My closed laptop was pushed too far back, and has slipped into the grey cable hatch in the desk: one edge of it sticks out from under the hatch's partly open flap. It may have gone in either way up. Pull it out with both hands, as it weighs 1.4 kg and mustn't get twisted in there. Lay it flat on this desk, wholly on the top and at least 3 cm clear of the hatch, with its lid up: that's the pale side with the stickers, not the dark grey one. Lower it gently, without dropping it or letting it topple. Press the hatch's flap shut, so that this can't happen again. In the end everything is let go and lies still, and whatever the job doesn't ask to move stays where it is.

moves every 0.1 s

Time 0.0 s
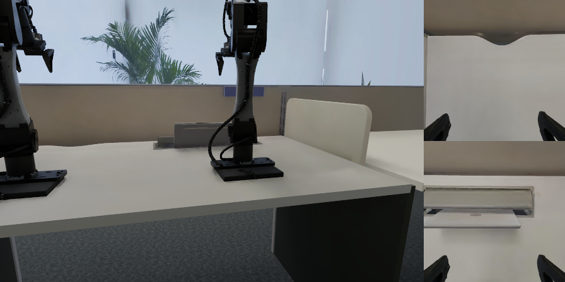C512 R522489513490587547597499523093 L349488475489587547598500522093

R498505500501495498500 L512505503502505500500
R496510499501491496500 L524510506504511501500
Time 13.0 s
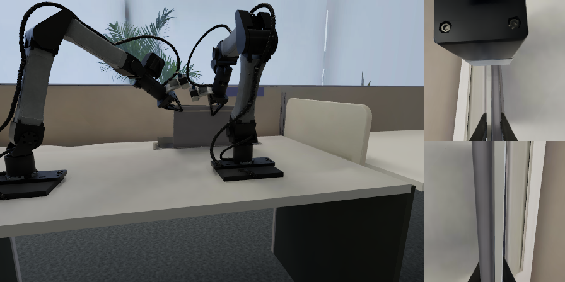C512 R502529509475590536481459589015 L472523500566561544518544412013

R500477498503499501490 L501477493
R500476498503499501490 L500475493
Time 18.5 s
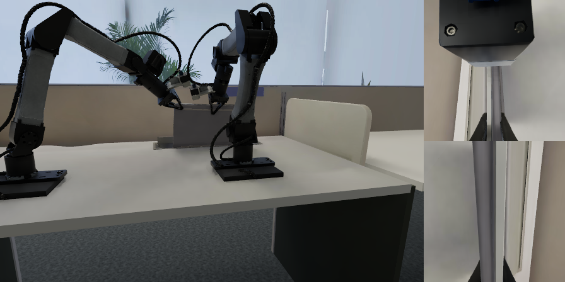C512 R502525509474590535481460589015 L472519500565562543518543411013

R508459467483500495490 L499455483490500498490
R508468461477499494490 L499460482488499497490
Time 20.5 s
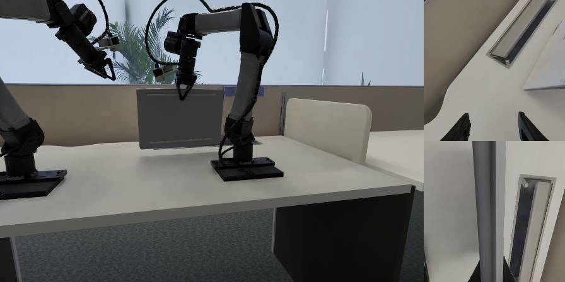C512 R471512483481597515472480594015 L407494480534571562579514440052

R460502490504512488490 L416508474481462496500
R459501491506512489490 L418504475483462495500
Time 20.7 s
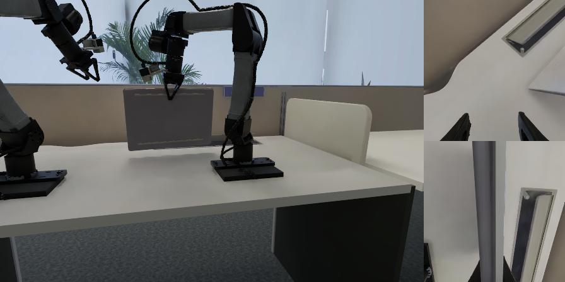C512 R461512478482597514472481594015 L393495477521576561590509458052

R464507494507511490490 L421499475485463495500
R469512497508510490490 L424497474486463495500
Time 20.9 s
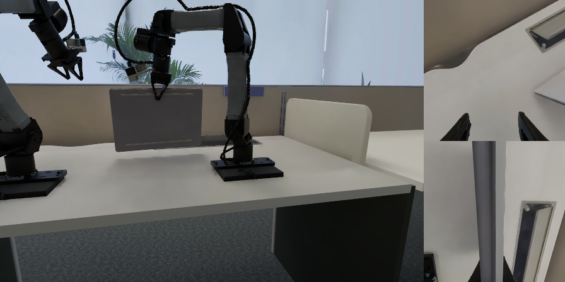C512 R451513474482597513472482594014 L378494475508580560597507478052

R483516503509509490490 L429497475487465494500
R492517509510508490490 L433499478487466493500
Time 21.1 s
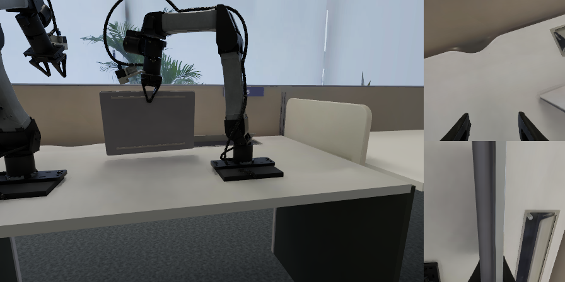C512 R445515471483598512473484595014 L365492472496582557600505499052

R504514514513508491490 L448502483489473493500
R511511518516508492490 L463502488492480494500
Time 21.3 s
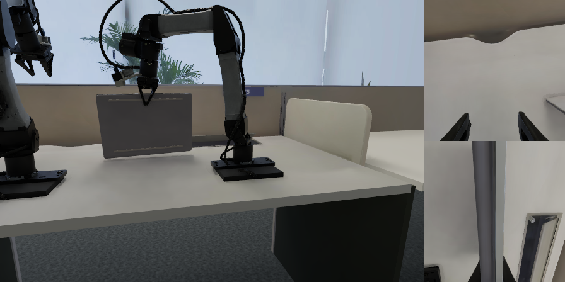C512 R443517471483598513474483595014 L355492470489585551599504514052

R515511518517507492490 L484502491495489495500
R517514517517506492490 L496501494497494495500
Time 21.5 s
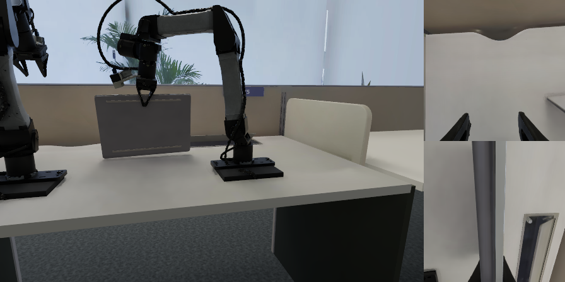C512 R442518471483597516475480595015 L352492470488586549598503518052

R518513515516506493490 L502501495499497496500
R516510514515505494490 L502501496499497496500
